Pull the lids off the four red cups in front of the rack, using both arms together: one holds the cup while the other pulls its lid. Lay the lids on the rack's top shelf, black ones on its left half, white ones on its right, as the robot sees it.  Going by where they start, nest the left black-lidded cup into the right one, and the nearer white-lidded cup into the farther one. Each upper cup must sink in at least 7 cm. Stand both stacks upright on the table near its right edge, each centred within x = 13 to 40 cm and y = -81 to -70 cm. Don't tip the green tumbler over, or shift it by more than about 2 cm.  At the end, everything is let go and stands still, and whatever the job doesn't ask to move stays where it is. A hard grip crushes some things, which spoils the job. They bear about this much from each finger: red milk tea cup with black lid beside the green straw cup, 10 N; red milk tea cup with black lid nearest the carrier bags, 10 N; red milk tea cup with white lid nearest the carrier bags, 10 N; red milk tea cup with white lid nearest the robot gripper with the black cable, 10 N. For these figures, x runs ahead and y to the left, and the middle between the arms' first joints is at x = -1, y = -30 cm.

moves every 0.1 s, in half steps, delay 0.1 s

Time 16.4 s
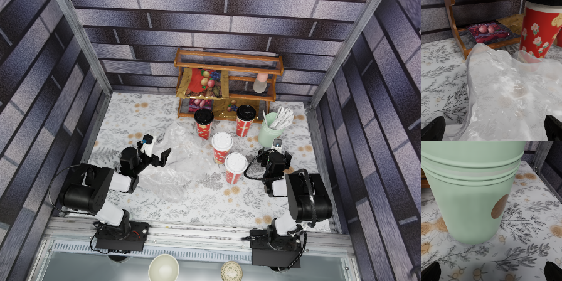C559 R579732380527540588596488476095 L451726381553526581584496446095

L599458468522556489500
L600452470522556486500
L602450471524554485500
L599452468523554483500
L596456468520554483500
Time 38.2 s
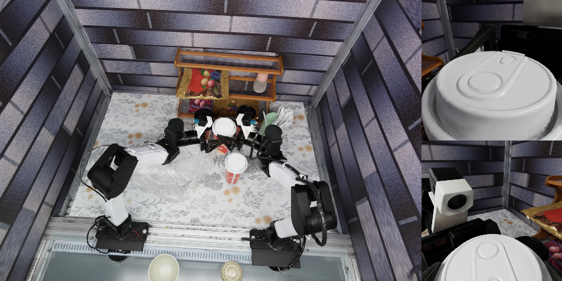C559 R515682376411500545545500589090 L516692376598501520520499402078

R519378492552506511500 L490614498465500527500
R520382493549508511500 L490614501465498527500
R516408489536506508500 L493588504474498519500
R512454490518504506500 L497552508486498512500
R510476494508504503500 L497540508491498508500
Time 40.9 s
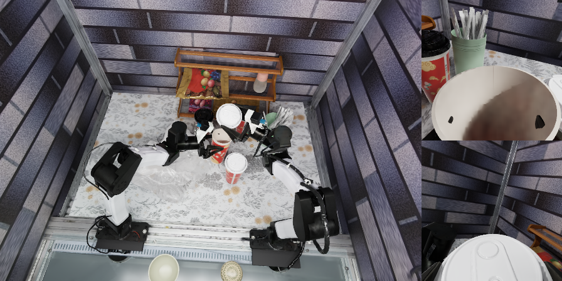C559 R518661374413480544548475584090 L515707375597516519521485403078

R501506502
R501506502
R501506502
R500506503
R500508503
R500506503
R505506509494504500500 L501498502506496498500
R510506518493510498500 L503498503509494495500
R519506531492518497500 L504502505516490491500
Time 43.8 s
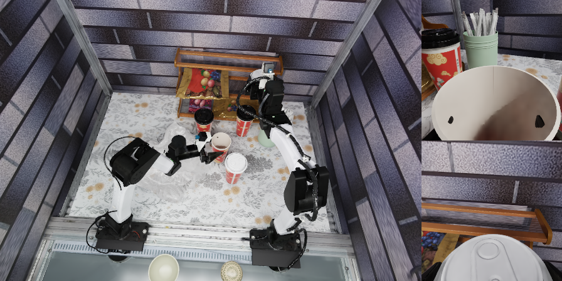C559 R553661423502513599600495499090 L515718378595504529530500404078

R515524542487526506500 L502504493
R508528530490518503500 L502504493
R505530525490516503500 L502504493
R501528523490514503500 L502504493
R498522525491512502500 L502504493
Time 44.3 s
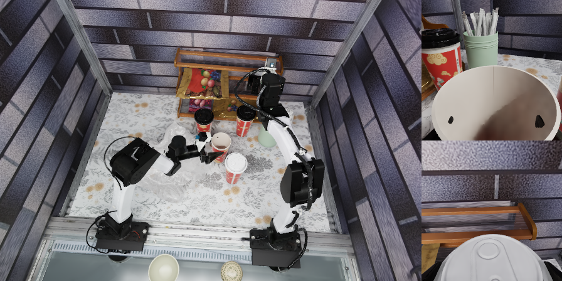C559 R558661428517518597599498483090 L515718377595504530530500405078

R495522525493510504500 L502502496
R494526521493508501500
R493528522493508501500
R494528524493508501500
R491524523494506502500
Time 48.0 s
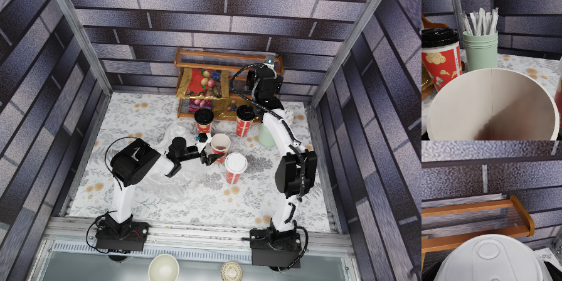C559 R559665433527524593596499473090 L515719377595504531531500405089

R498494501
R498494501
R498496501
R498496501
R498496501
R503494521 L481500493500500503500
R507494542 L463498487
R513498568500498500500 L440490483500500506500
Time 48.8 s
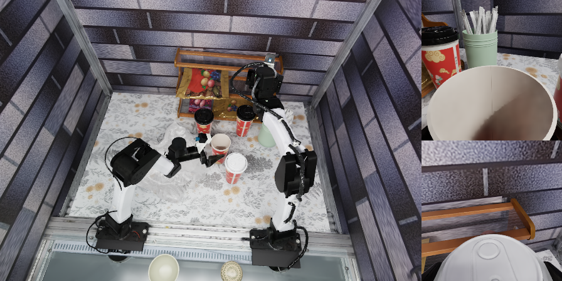C559 R559663435527522594596500473090 L514721376595506531531498405094

R519510578496496498500 L428466483504502505500
R523518564492498497500 L437452491508502501500
R528522560489498496500 L446460483508502501500
R524520559489498496500 L455478472504502505500
R521518558492496497500 L467486455501494504500
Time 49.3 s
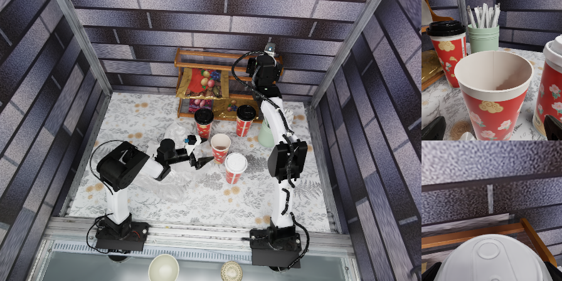C559 R561661449526519595596502473090 L503719372594509532533498405094

R523532551489496496500 L480478446504488502500
R521552540485498495500 L501476436506478498500
R519564531485498495500 L517474430509470495500
R516560518483498496500 L513472460509472492500
R515558514486498496500 L509466471509464489500
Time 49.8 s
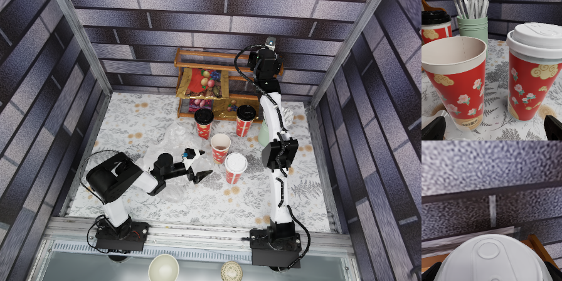C559 R562663459525519595597502474090 L502720356592513536537498407094

R517556517492500497500 L509462477509458489500
R517546514492500497500 L518464456508456488500
R516530507495500497500 L521462451510456487500
R515506503 L513464466510452487500
R515504503 L506470479507452489500
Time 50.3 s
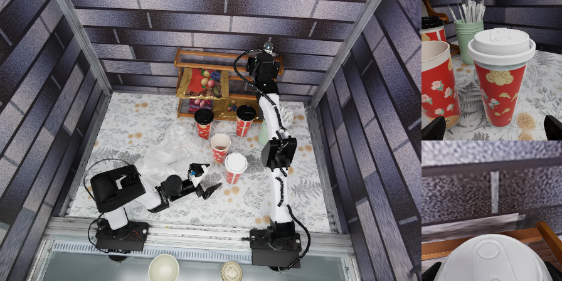C559 R562671461524523594597501475090 L509719342586509550551501414094

R514504501 L499480493505456490500
R514504501 L504484502503460492500
R514504501 L508484503502466490500
R514504501 L510482502502472490500
R514504501 L505482506501478492500
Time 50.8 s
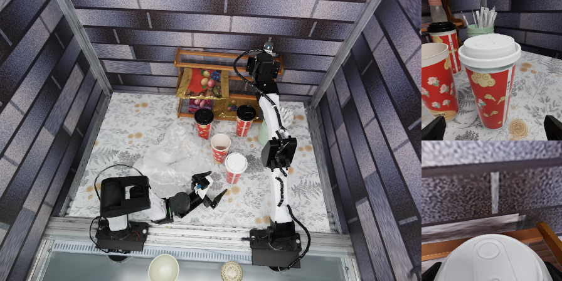C559 R562671461524523594597501475090 L513718335575505566566502424094

R514504501 L505486515502484493500
R514504501 L507488520500490494500
R514504501 L513492521502494496500
R514504501 L515492521502496496500
R514504501 L515492521
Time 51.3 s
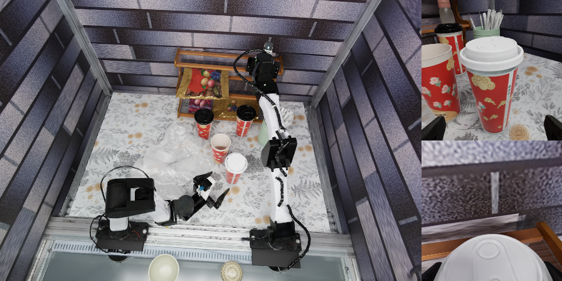C559 R562671461524523594597501475090 L514718336571504570570501429094

R514504501 L513492521
R514504501 L507490518
R514504501 L506488513
R514504501 L505488512
R514504501 L506488510
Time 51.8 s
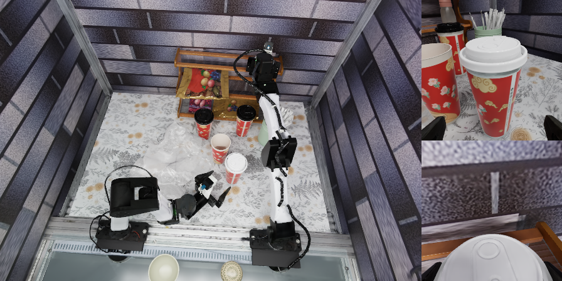C559 R562671461524523594597501475090 L515718337570503571571501430094

R514504501 L506488510
R514504501 L506488510
R514504501 L503488510
R514504501 L503490510
R514504501 L503490510
R514504501 L503490510
R514504501 L503490510
R514504501 L503490510
R514504501 L505490509
R510504499 L505490506
R506504500 L505492506
R502504499 L507492505
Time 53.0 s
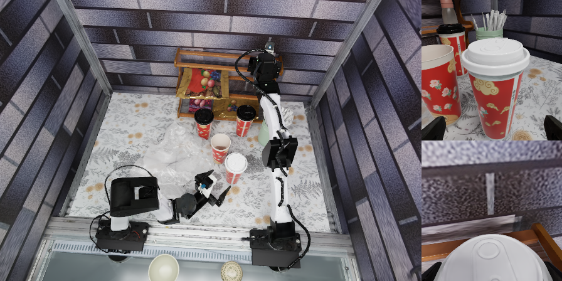C559 R564671461525523594597500474090 L515718338570503571571501430094

L505492506
L505492506
L504494505
L504494505
L504494505
R503494497 L504494505
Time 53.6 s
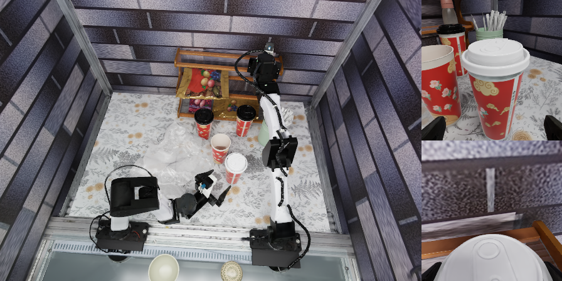C559 R564673461525524594597499474090 L515718338570503571571501430094

R503490497 L504494505
R503488497 L505494503
R503488497 L504494502
R502488496 L503498500
R500488497
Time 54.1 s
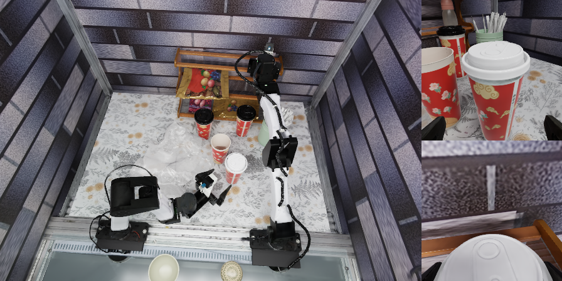C559 R564673462525524594597499475090 L516717339570502571571500430094

R500488497
R502488496503500500505
R502488496503500500505
R502488496
R500490494
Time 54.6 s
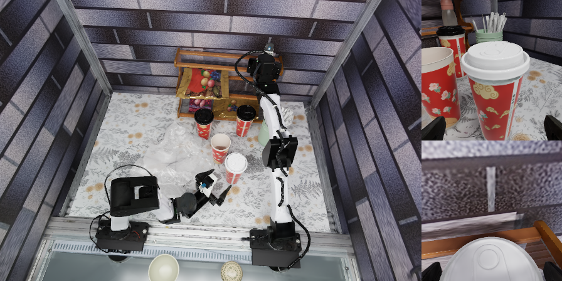C559 R564673462525523594597499475093 L516717339570502571571500430094

R500490494
R500490494
R500490494
R500490494
R499474480 L516504513
R494458466 L531510526
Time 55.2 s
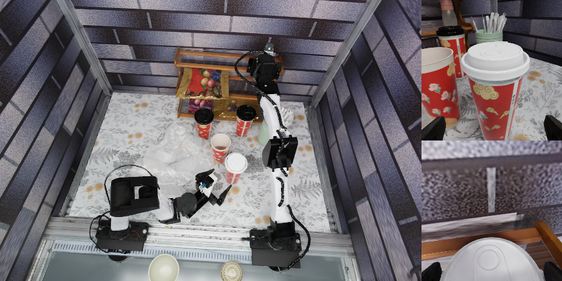C559 R564673462524523594597500475093 L516717339570502571571500430094

R490440451 L544512539
R485420442 L549516542
R484422432503496500500 L551514544
R479438426503490500500 L552514542498502504500
R471462420504482499500 L540514531498504507500
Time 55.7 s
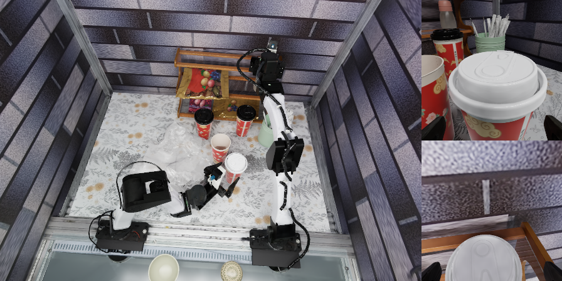C559 R565666453524524594597499475093 L525717348569500572572499431094

R466468421508474501500 L527516519498504507500
R462472419513468500500 L514516507497504508500
R460466419517462501500 L506518500498502507500
R464460433518468503500 L503514497498502507500
R463458432518466503500 L502512499
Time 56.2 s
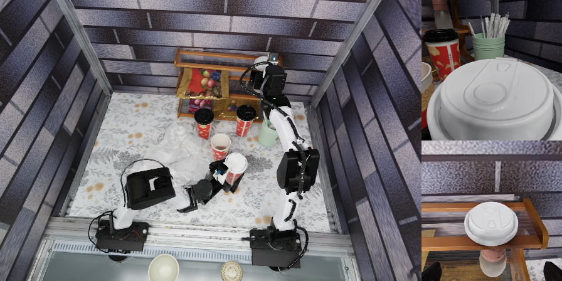C559 R560667436510526596600498490093 L529718352570501572572499430094

R469464429518466503500 L502510499
R471480420514464501500 L502508499
R471480417514462501500 L502508499
R467478415515460503500 L502508499
R465480416514460504500 L500508500
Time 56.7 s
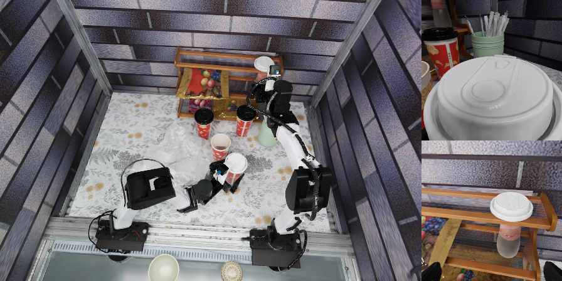C559 R556666420490521597599500511093 L530718352570501571571500430094

R464482415513458502500 L500508500
R464486415513458502500 L502508499
R466492414510458502500 L500508500
R464496412510458502500 L500508500
R463496411508458503500 L502508499
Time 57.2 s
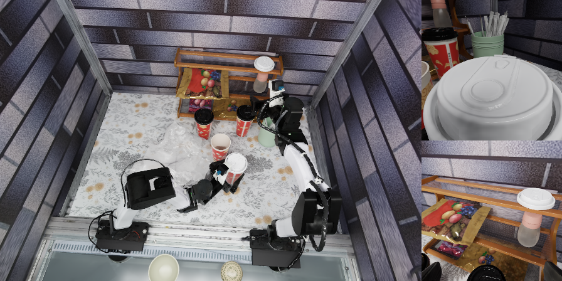C559 R552666403467516593594501533093 L530718352570501571571500430094

R463498411508458503500 L500508500
R463500411508458503500 L500508500
R463502408508458503500 L500506500
R465504409505458503500 L500508500
R465506406505458503500 L500508500
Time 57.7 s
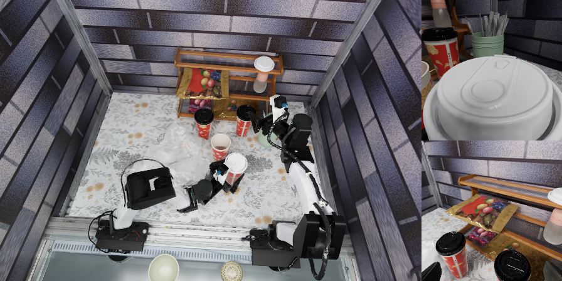C559 R548667386447511584584502554093 L530718352570501571571500430094

R465506406505456503500 L500508500
R466510408503458503500 L500508500
R467512412501458504500 L500508500
R469512418501462504500 L500506500
R473514428498466504500 L500506500
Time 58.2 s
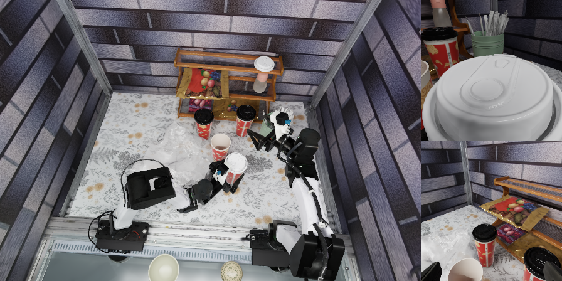C559 R543668369429506570570500571093 L530719352570502571571500430094

R479510447498474504500
R484506456497478503500
R486510462497482503500
R489510465495484504500
R490512469494486502500
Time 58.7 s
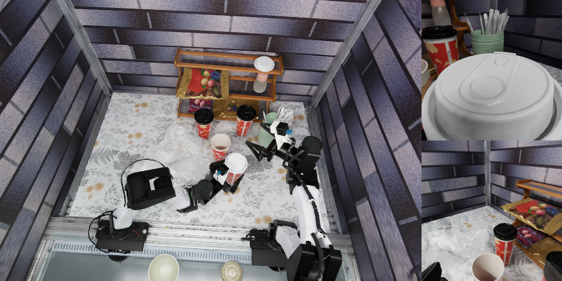C559 R540668359420503559559499580093 L530719352570503571571500430094

R492510475494488502500
R494508484493492504500
R494512484493492504500
R494512484493492504500
R494510481493492504500
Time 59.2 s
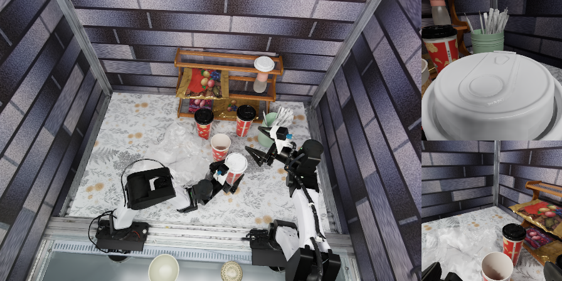C559 R539669355416502555555498584093 L530719352570503571571501430094

R495508485493494504500
R497506490491496502500
R499508496491496502500
R500508497490498503500
R500508500490498503500
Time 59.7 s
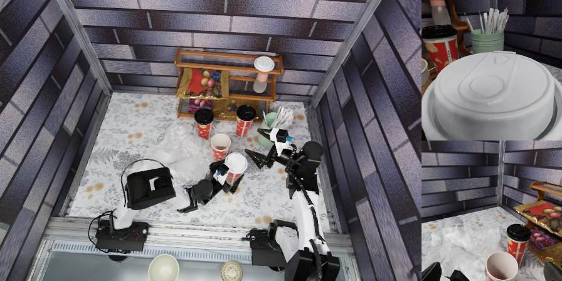C559 R539669353415502552552497585093 L530719352570503571571501430094

R500508500491498502500
R500508500491500502500
R500508500491500502500
R500508500491500502500
R500508500491500502500
R500508500491500502500
R500508500491500502500
R500508500491500502500
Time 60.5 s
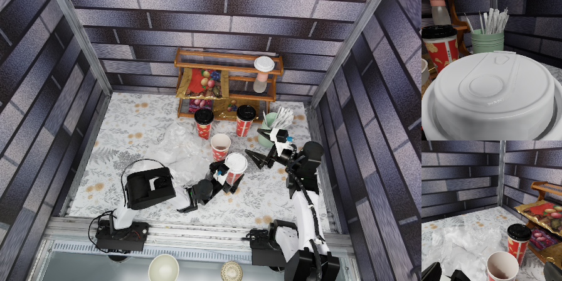C559 R539669353414502552552498586093 L530719352570503571571501430094

R500506500494500502500
hold
hold
hold
L500500500500500500482
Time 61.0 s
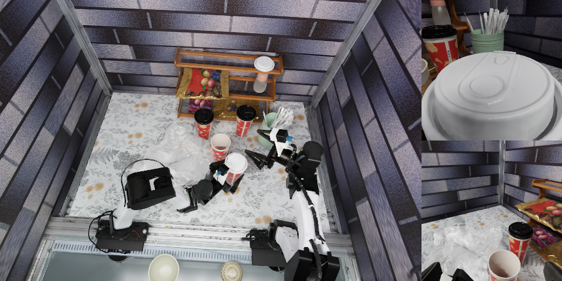C559 R539670353414503552552500586093 L530719352570503571571501430094

L500500500500500500482
L500500500500500500490
hold
hold
hold
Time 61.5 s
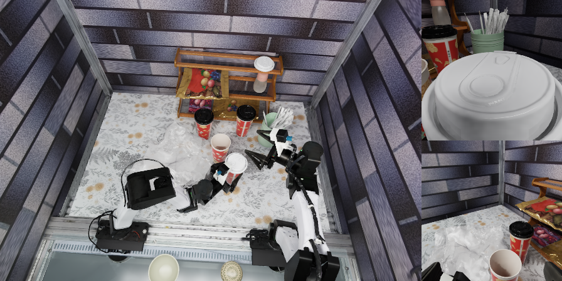C559 R539670353414503552552501586093 L530719352570503571571501430078

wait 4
L500476500
L500454500
L497432500
L493410498500504497500
L477404498500514494500
L465412499500526494500
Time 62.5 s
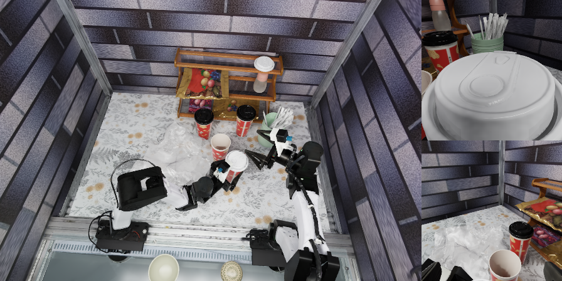C559 R539670353414502552552501586093 L529712352571504570570501429078

L445430497500538497500
L437446488498548501500
L439454481500556503500
L445454473498560501500
R496504495500498500500 L456462470500558500500
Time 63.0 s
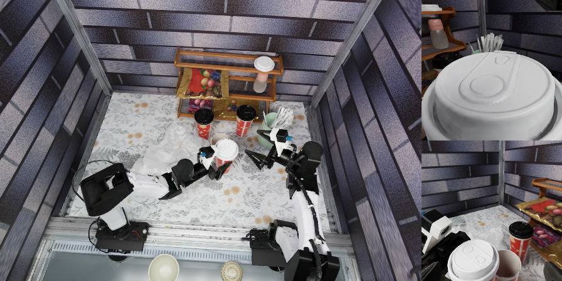C559 R539670353414502552552501586093 L517698356583502556556499417078

R492510491500496500500 L464472465498554501500
R481526474500488500500 L479484460500544503500
R469538458501482502500 L486490462500534503500
R461542452503478503500 L494492466500524500500
R457536453505478503500 L494490474502514499500
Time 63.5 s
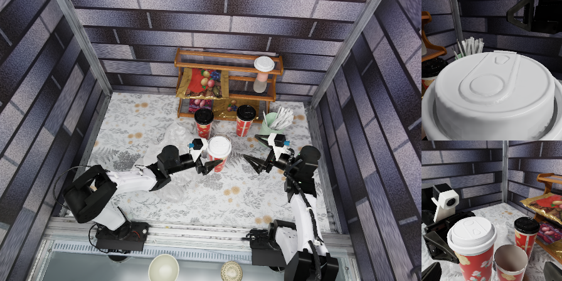C559 R537676350413503549549503587093 L511694355594504535535498406078

R466518466507482502500 L494486481503508497500
R466508482507488502500 L493486485503504497500
R465500493506492500500 L492484488
R467502499 L491484489
R475502508 L491482489
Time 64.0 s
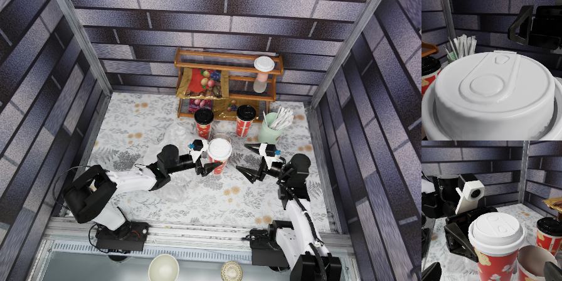C559 R529681343408501538538501592093 L511695354595505531531498405078

R480502514 L492482491505502496500
R482502516 L492482491505502496500
R482504516 L492482491
R483502514 L492482491
R482500513 L491482492
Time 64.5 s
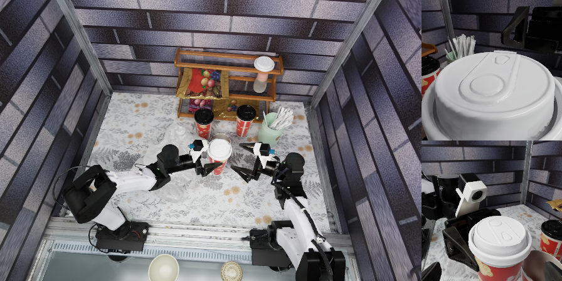C559 R525682345407501537537502593094 L511695353595505530530498405078

R486498512 L492484494
R491496508 L495492497
R495496507 L497498497
R497496505 L497498497
R495496504 L497500497
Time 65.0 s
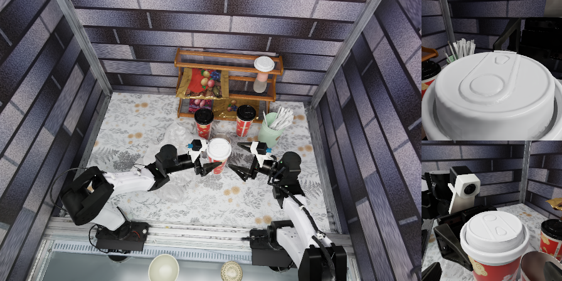C559 R524682346408501539539502592094 L511693353595503530530499405078

R495496504 L497498497
R495496504 L497498497
R496496501 L497498497
R496496501 L497500497
R496496501 L497498497
R496496501 L497498497
R496496501 L497498497
R496496501 L497498497
R497496503 L497498497
R497496503 L497496497
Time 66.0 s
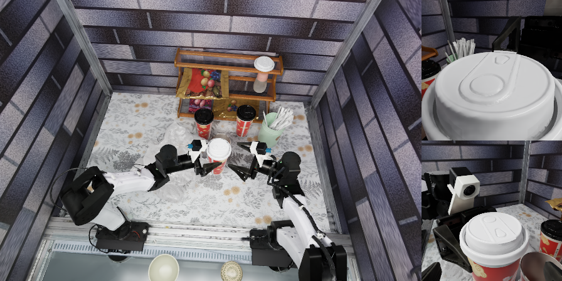C559 R524682346408501539539502592094 L511693353595504530530499405078

R498496501 L499496498
R498496501 L499496498
R500496503 L499496498
L499496498
L499496498
L499496498
L499496498
R500496500 L499496498
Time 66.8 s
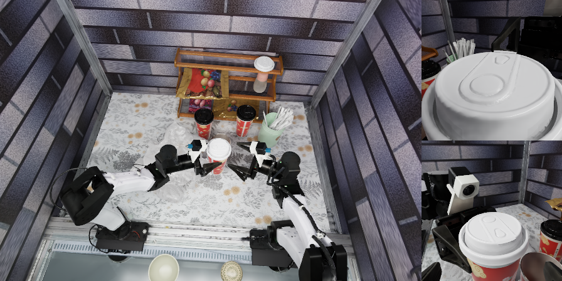C559 R523682346408501539539502592094 L510693353595503530530499405078

R500496500
R500496500
R500494500
R500496500
R500496500
R485498507
R471500512
R460500518
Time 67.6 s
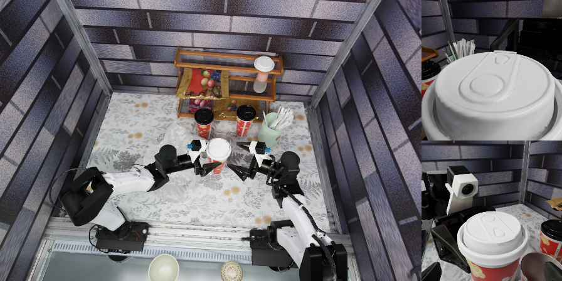C559 R522683347408502538538502592094 L510693353595503530530499405078

R460494524
R476484521507506502500
R479478521508506501500
R480478520508506501500
R477480520507504502500
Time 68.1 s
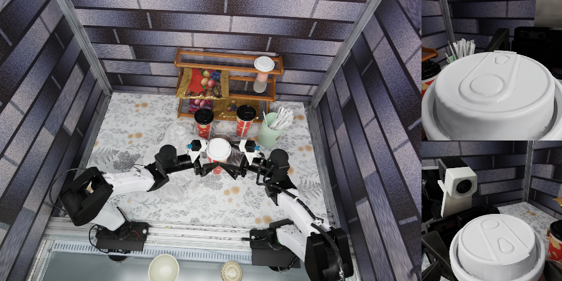C559 R515685349407503538538504593094 L510693353595503530530499405078

R483484517507504502500
R486484515507502502500
R486482512507502502500
R484480511507502502500
R482482510507502502500
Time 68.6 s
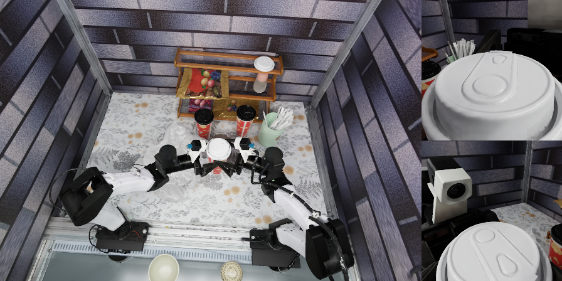C559 R511685351408503539539504592094 L510693353595503530530499405078

R484482511507500502500
R488482508
R494482505
R497482503
R498482504
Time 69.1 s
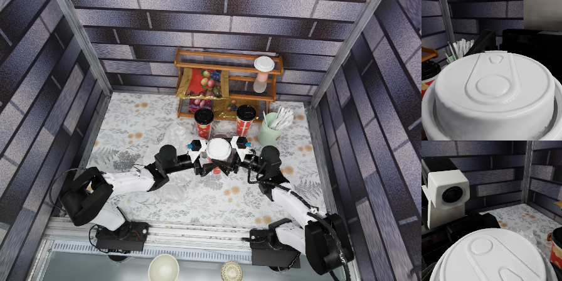C559 R509685352408503539539503592094 L510693353595503530530499405078

R497484503
R497484503
R498484504
R500484503
R500484503
R500484503
R500484503
R500484503
R498486501
R498492501
hold
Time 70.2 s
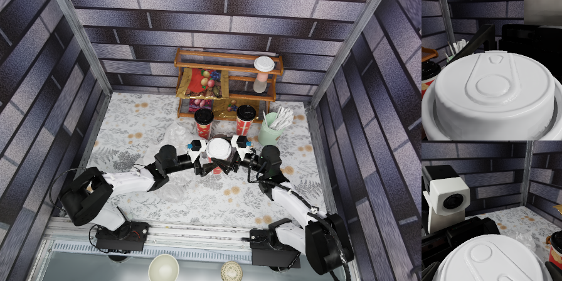C559 R509683353408501539539502592094 L510693353595503530530499405078

hold
hold
R500498500500500500493
R500498500500500500493
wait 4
R500500500500500500507
hold
hold
hold
R500494500503500500500 L499510498497500503500
R503486500506500500500 L499518498494500505500
R503472500511500504500 L495536497489500509500
R506458500518500506500 L493552495486500515500
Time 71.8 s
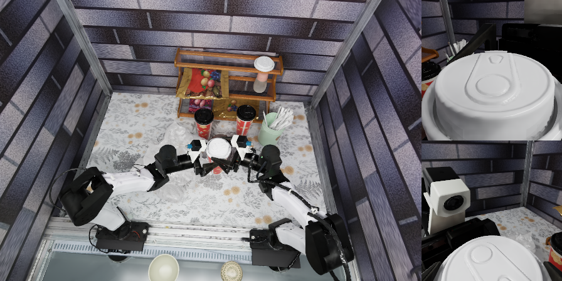C559 R509683353408501539539501592090 L510693353595503530530499405078

R507444496523500509500 L489568493482500518500
R509430495530500511500 L488586492478500524500
R510416494536500514500 L484600490472500529500
R513402494541502515500 L482616489468500533500
R513402494541502515500 L482616492468500533500
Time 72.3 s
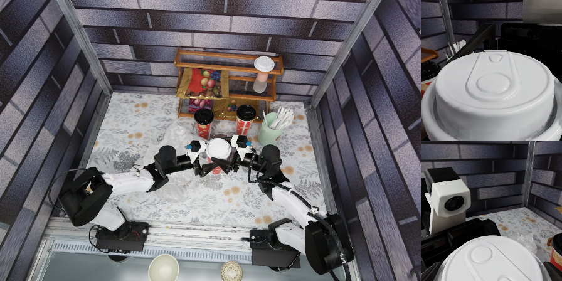C559 R509682352407501537537501593090 L510692352595502530530499405078

R516398494543502516500 L484616493468498533500
R516390494546504516500 L484616493468498533500
R518382493550504518500 L484616493468498533500
R519376492552504518500 L485616495468498533500
R521374490554504520500 L485620495469498534500
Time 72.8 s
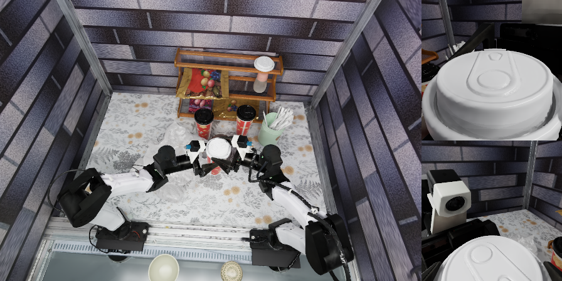C559 R509681352407499536536500593090 L510692352595501530530500405078

R521372490554504520500 L485622495469498534500
R517412486539502514500 L490584498477498525500
R511464491516502507500 L494542502488498513500
R509484495508500503500 L497526503492498507500
R509486495507500502500 L497522503494498505500
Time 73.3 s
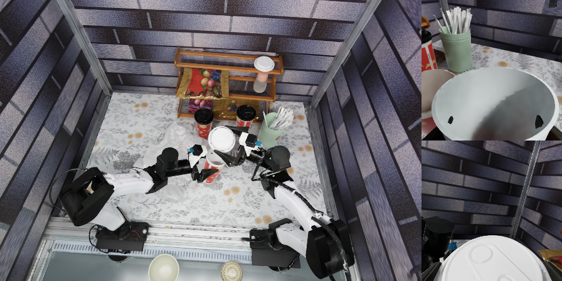C559 R511664351408481535539480590090 L508705350594518529530492405078

R507490496 L497520503494498505500
R507492496 L497520503494498505500
R506494498 L497520503494498505500
R506496498 L497520503494498505500
R506496498 L497520503494498505500
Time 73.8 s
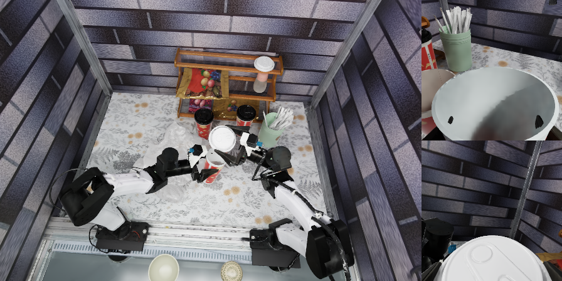C559 R511662351408480535539478589090 L508705350594518529530492405078

R506498498 L498520504494498505500
R506498498 L498518504495498504500
R506498498 L497514503
R506498498 L497508503
R506498498 L497504503
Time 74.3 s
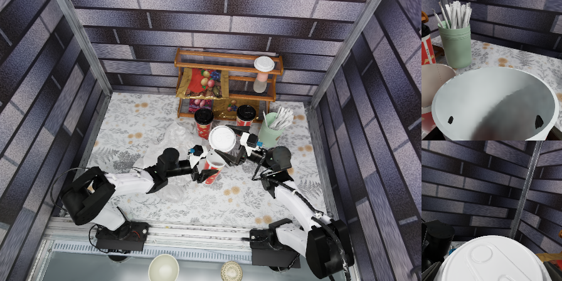C559 R511662351408480535539478589090 L508707350594520528531491405078

R504498499 L498504501
L498504501
L498504501
hold
L498504501
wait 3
R503502510498504501500
R508500519497506500500
R518496540496512498500
